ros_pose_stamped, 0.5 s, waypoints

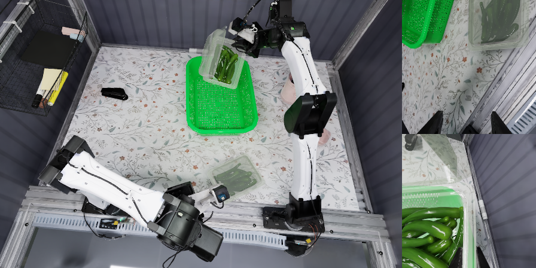R 557 -71 243, 39 75 -54, 90 -17 41, 12. L 13 40 183, 61 -12 -78, -74 -44 -51, 49. Camera -158 12 854, 48 2 -88, 8 -100 2
right_pose: {position: {x: 0.5571, y: -0.0712, z: 0.2428}, orientation: {x: -0.611, y: -0.628, z: -0.460, w: 0.141}}
right_gripper: {position: 0.0117}
left_pose: {position: {x: 0.0133, y: 0.0402, z: 0.1828}, orientation: {x: -0.792, y: 0.515, z: -0.305, w: 0.122}}
left_gripper: {position: 0.0493}

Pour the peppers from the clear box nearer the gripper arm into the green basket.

right_pose: {position: {x: 0.5617, y: -0.0718, z: 0.2425}, orientation: {x: -0.601, y: -0.630, z: -0.480, w: 0.109}}
right_gripper: {position: 0.0000}
left_pose: {position: {x: 0.0133, y: 0.0403, z: 0.1827}, orientation: {x: -0.792, y: 0.515, z: -0.305, w: 0.121}}
left_gripper: {position: 0.0502}
